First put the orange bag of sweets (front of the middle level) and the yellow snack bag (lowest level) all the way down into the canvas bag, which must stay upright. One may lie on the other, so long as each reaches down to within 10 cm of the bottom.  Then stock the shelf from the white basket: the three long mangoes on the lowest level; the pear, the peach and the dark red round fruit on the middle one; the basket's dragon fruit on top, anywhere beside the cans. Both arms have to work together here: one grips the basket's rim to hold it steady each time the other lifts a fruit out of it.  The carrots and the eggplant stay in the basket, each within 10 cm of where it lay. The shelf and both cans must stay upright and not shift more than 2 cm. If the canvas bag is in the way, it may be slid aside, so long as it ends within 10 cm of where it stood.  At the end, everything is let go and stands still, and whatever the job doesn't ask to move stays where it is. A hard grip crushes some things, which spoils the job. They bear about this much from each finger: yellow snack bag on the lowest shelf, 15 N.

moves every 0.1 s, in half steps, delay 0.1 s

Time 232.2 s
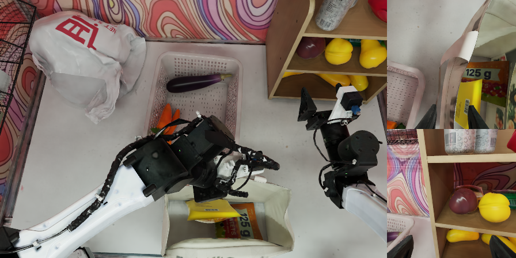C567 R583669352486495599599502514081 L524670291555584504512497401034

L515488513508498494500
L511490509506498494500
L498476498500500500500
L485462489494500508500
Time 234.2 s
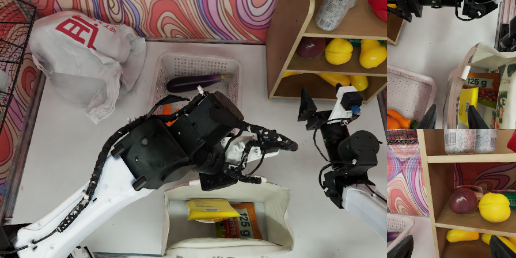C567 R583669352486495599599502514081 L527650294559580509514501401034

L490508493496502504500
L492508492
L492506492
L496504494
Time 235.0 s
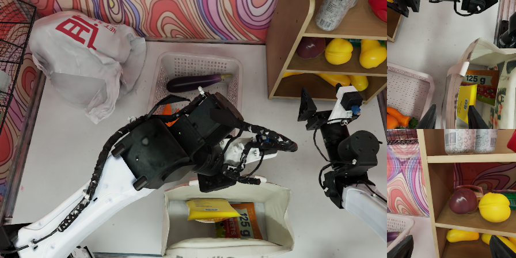C567 R583669352486495599599502514081 L526651293557582508514500401034

hold
hold
hold
hold
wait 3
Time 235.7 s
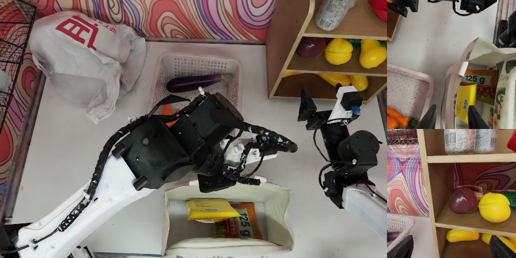C567 R583669352486495599599502514081 L526651293557582507513499401034

hold
hold
hold
hold
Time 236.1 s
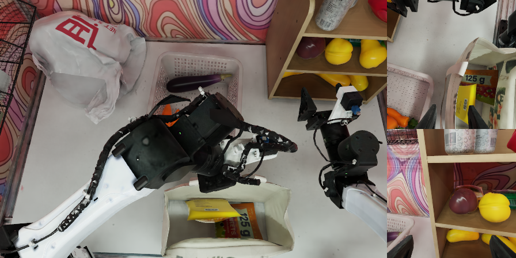C567 R583669352486495599599502514081 L526652293557582507513499401034

done
